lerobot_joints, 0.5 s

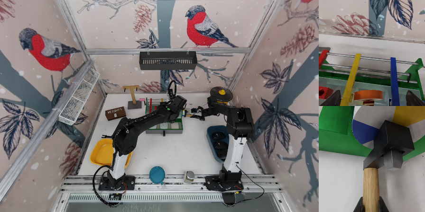R joints -1 121 81 -30 -47 -91, 446 -189 44, 24 73 -64, 94 -1 34, 18. L joints -48 115 97 -24 -45 -33, 439 -5 199, 87 8 -48, 10 -99 1, 83. Camera -150 55 848, 66 1 -75, 0 -100 -1
{"right_j1.pos": -1.3, "right_j2.pos": 121.1, "right_j3.pos": 80.7, "right_j4.pos": -30.0, "right_j5.pos": -47.1, "right_j6.pos": -91.1, "right_grip.pos": 19, "left_j1.pos": -48.3, "left_j2.pos": 114.7, "left_j3.pos": 96.6, "left_j4.pos": -23.8, "left_j5.pos": -44.5, "left_j6.pos": -33.3, "left_grip.pos": 88}

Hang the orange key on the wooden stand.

{"right_j1.pos": -1.3, "right_j2.pos": 121.1, "right_j3.pos": 80.7, "right_j4.pos": -30.0, "right_j5.pos": -47.0, "right_j6.pos": -91.1, "right_grip.pos": 5, "left_j1.pos": -48.4, "left_j2.pos": 116.0, "left_j3.pos": 96.9, "left_j4.pos": -23.3, "left_j5.pos": -47.1, "left_j6.pos": -34.3, "left_grip.pos": 89}
